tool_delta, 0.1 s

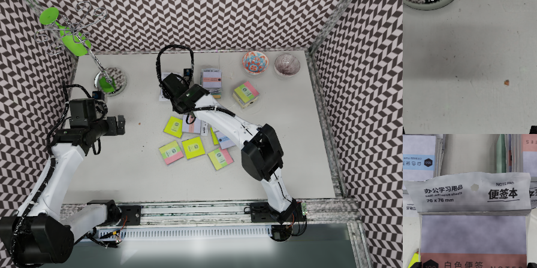R -47 770 410, 0 86 52, 100 0 0, 76. L -337 754 318, -1 83 56, 100 0 2, 94. Camera 891, 0 94 34, 100 0 0

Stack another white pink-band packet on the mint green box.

R534516502501501500490 L500500500500500500501
